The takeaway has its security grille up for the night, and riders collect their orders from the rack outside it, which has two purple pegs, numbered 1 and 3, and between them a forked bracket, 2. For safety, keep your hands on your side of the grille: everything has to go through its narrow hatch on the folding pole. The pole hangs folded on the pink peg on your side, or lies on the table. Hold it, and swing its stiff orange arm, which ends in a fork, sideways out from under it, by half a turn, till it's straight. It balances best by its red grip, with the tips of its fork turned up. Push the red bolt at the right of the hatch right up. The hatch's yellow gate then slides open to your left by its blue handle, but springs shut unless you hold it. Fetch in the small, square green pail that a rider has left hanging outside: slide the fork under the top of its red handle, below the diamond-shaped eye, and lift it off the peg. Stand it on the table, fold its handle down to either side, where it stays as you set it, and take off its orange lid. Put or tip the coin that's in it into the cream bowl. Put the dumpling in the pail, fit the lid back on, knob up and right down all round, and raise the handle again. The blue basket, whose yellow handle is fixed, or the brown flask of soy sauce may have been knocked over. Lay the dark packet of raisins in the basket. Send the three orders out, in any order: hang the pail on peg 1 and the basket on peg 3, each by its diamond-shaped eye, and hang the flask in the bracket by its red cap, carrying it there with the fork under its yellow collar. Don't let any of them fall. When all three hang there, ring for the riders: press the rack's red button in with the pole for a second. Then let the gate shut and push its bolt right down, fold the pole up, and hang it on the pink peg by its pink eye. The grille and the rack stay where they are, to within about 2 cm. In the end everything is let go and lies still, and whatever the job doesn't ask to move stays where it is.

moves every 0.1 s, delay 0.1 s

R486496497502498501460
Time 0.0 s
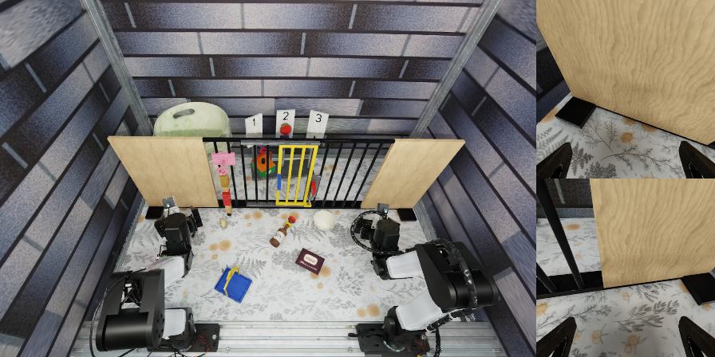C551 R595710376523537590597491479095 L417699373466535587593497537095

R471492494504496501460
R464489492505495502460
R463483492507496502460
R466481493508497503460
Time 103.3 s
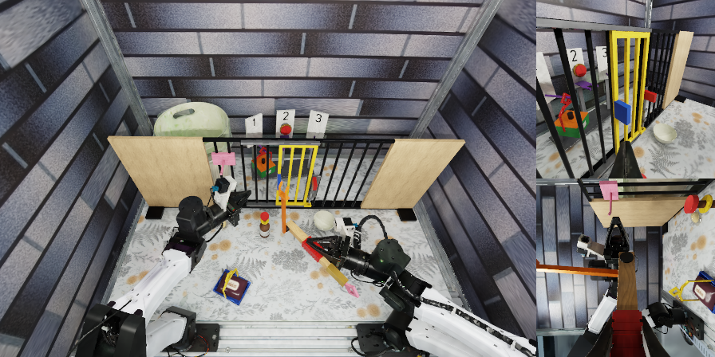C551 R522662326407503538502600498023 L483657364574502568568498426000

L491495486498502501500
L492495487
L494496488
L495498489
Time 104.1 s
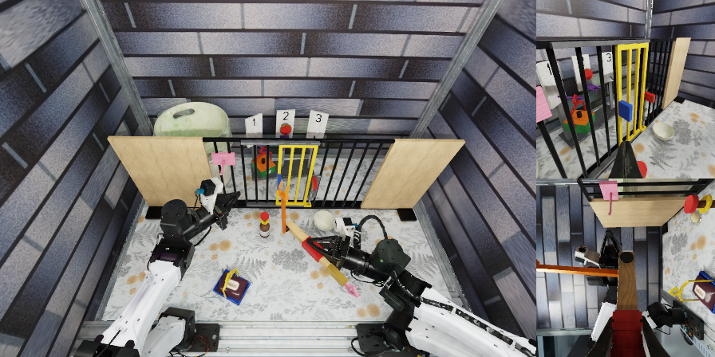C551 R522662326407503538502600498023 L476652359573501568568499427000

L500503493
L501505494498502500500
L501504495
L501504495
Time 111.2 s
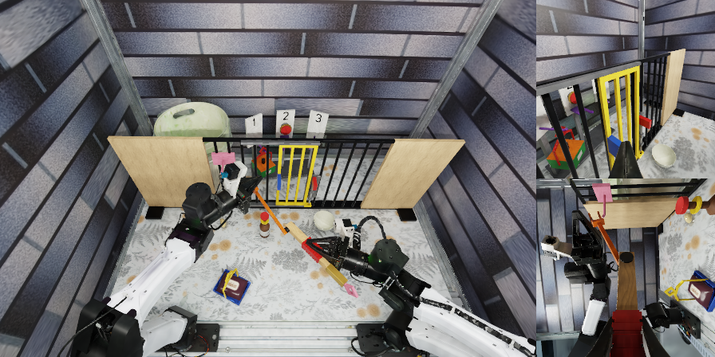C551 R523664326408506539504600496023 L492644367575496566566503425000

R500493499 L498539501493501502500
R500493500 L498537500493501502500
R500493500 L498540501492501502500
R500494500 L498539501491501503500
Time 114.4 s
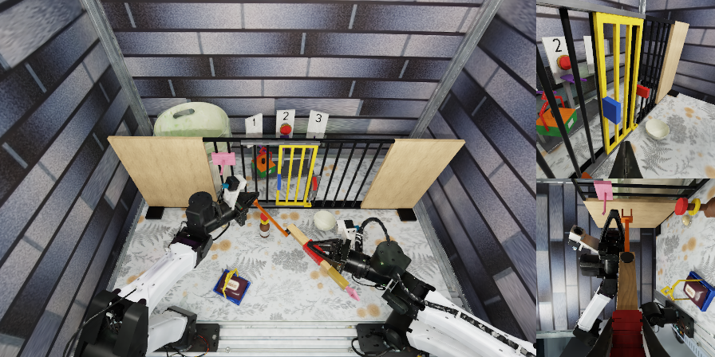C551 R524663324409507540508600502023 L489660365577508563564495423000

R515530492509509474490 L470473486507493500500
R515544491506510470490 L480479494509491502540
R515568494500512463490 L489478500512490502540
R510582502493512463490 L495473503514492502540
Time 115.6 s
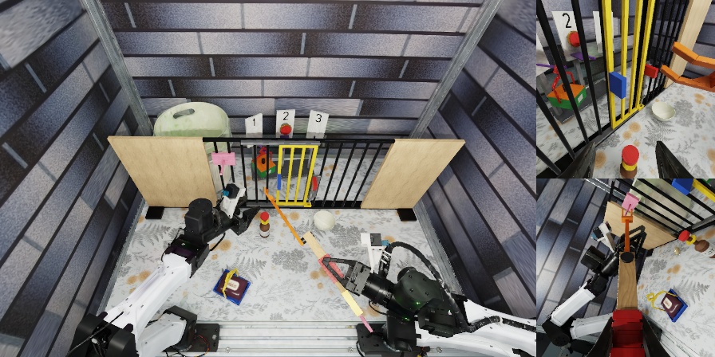C551 R531656310416510554532589534023 L487668362568522570572496431054

R519572493511510457490 L510468521519486502500
R517571495514509457490 L510466523520486501500
R515575499517508457490 L511462523520487500500
R514576501520506457490 L511460524520487500500
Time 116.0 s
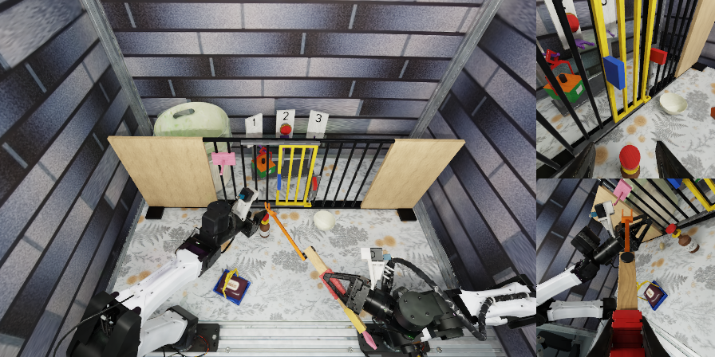C551 R531662303420520556548578540023 L492677364560530574576504436054

R515580505522506459490 L513458524520488499500
R516575508519505463490 L509449522521490496500
R516581510520505461490 L510448523521491495500
R516581510521504461490 L512449523521490495500
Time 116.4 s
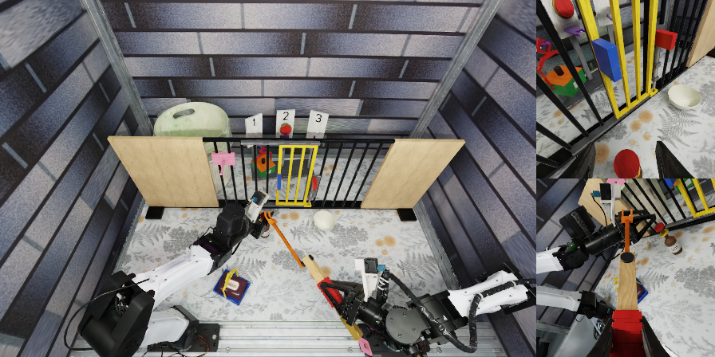C551 R531669302424524560557568546023 L496682366555534577579510439054

R515574509518503464490 L513447521520492495500
R515578506518501463490 L514449520519492494500
R514569504515499467490 L511440519520494492500
R514574503515498465490 L515442520520494492500
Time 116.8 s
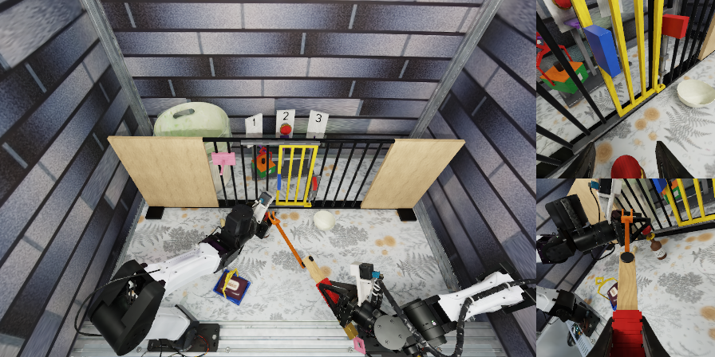C551 R532677304429525566566556549023 L498686369548537579581516443054

R514576503515497463490 L517443520520494492500
R514571502512497464490 L517441519520495491500
R513570501511495464490 L518439518520496490500
R513566499509494466490 L517434518521497488500
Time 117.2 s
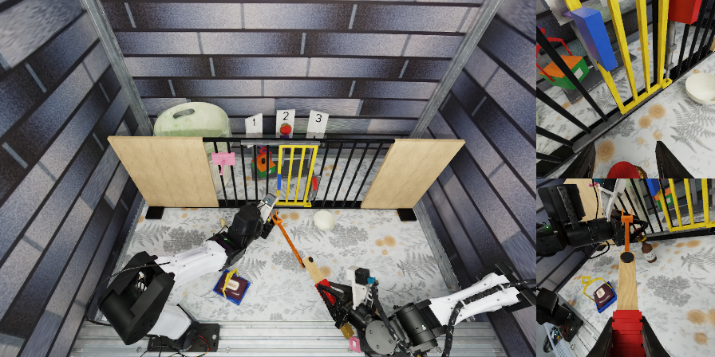C551 R532682305434524571572547551023 L499689370543541581582520446054

R511567501509494464490 L517432517521498487500
R510568502508494463490 L516432515521499487500
R509567502508494462490 L516431514521499486500
R510566500506493464490 L518431512520501486500
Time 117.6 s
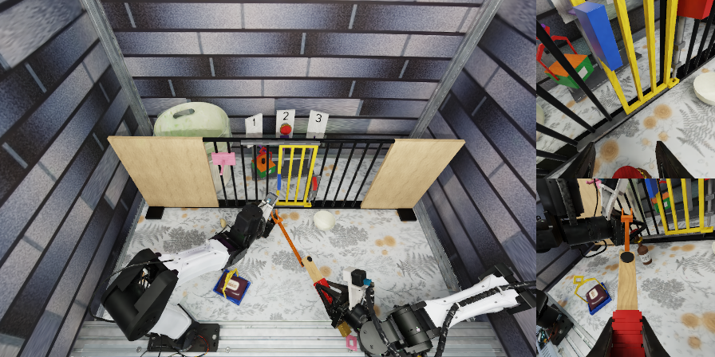C551 R531684307437524574576540552023 L498690372538541583584523450054

R512565498504493466490 L521431510520503485500
R514563497503493468490 L522431509520504485500
R515563497502493468490 L523431509520504485500
R516563497502493468490 L523431508520504485500
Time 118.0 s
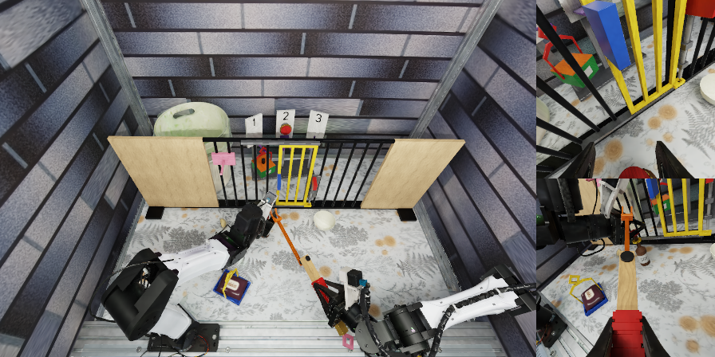C551 R530684307438524575577538552023 L497689373537540584584523452054

R516563497503493468490 L522435507519504486500
R514562499503493467490 L518443506517504487500
R512553502502494469490 L511454505514502488500
R509539504502496473490 L502464506511499490500
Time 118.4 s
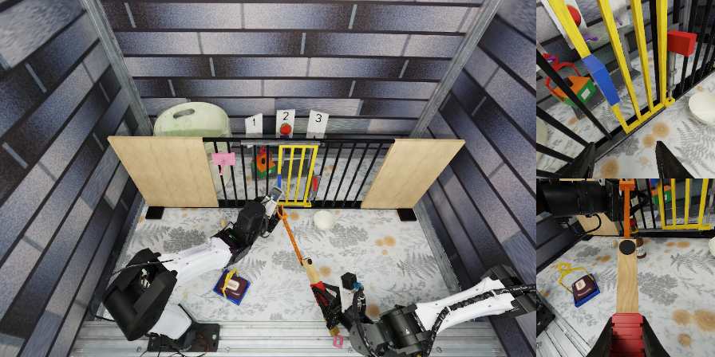C551 R530693307440531573580527554023 L504680373544531584582523448054

R509530503502497477490 L498469507509498491500
R510527501502497480490 L497473506508498493500
R511524500501497481490 L497478506506497494500
R512523499501497482490 L495483506505497495500
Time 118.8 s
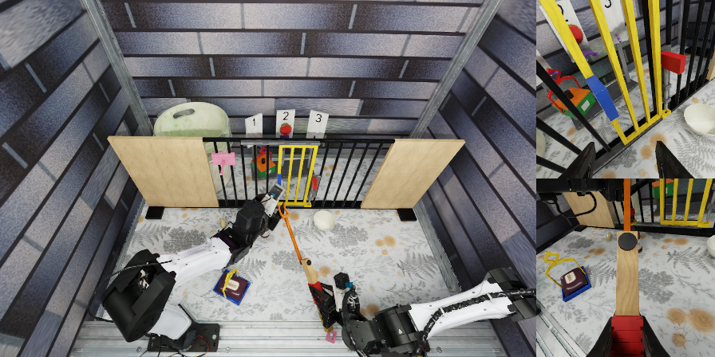C551 R529694308441533574581523554023 L504676373546525585583522448054

R513524499501497482490 L495489506503496497500
R514524499501497482490 L495496504501497498500
R515524500501498482490 L496500502
R515524500501498482490 L496503502
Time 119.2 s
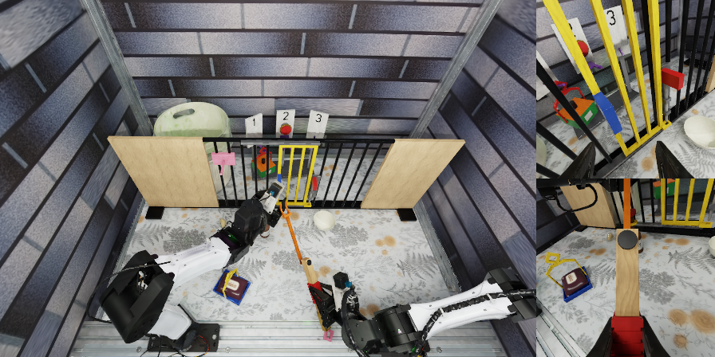C551 R529694308441533574581523554023 L505672374547520586584521450054

R514522500501498483490 L497505501
R513519501501499485490 L498506500
R512517501502499486490 L499506500
R511514501502499488490 L499506500
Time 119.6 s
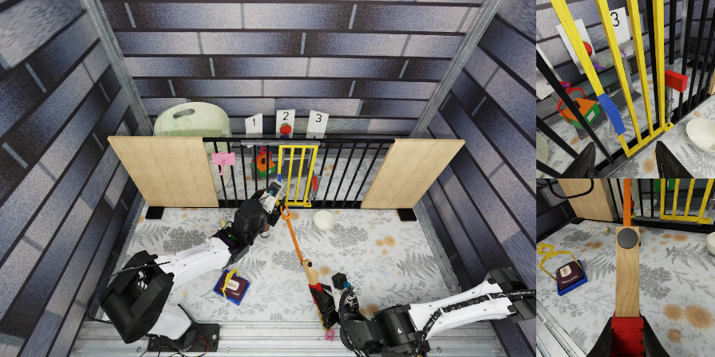C551 R530697308442537573581519555023 L504671374546519587585521451054

R510512501502499490490 L499506500
R508509501502499492490 L499506500
R506506501502499494490 L500505500
R504503500501499496490 L500505499
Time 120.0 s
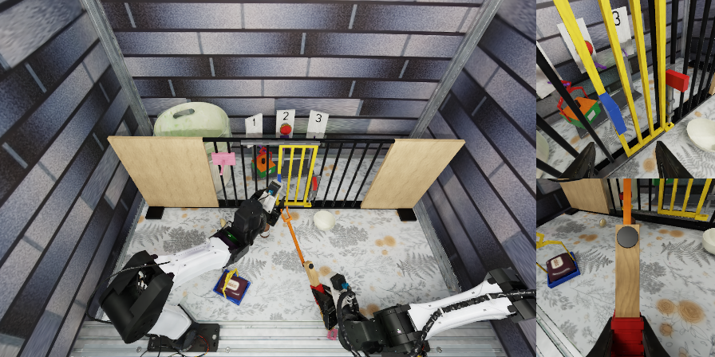C551 R532700308444540573582514555023 L504671374545519587585520451054

R503503501502500497490 L501505499
R503503501502500497490 L501505499
R502502501502500497490 L501505499
R502502501502500498490 L501505499
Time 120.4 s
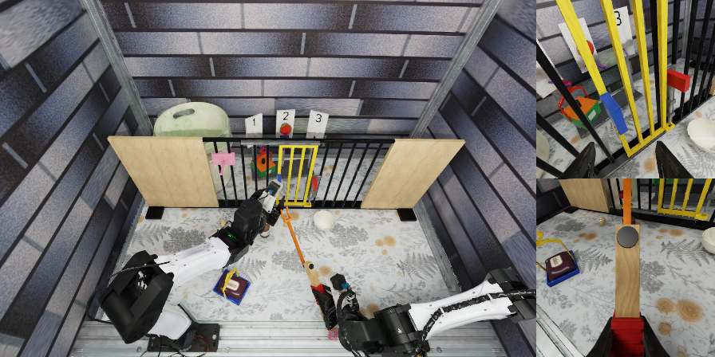C551 R532700308445541572582513555023 L504671375545519587585520452054

R502502501 L501505499
R501501500 L500505499
R502502501 L500505499
R502502501 L500505499
R502502501 L500505499
R502502501 L500504500
R505501502501503495490 L492505493498500503460
R507499503500505493490 L485506486497501503460
R508495504499508493490 L481506478495502504464
R508490506498510496490 L481510474494502504485
